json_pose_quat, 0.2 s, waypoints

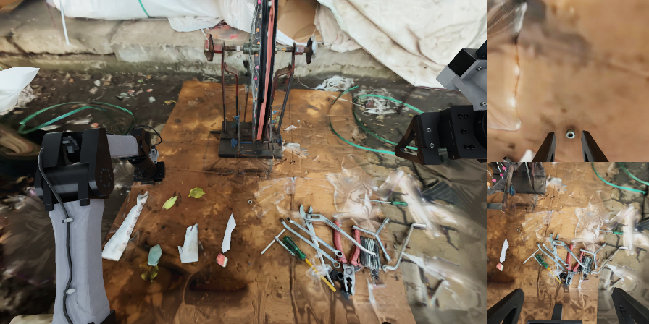R 275 -293 462, 47 0 -88, 2 -100 1, 92. L 492 344 20, 16 3 -99, 19 -98 0, 28. Camera 52 5 711, 61 0 -79, 1 -100 0
{"right": {"position": [0.275, -0.293, 0.462], "rotation": [0.002, 0.970, 0.009, 0.244], "gripper": 0.092}, "left": {"position": [0.492, 0.344, 0.020], "rotation": [0.009, -0.992, -0.093, -0.080], "gripper": 0.028}}

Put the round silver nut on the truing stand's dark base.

{"left": {"position": [0.492, 0.343, 0.014], "rotation": [0.006, -0.993, -0.091, -0.079]}}
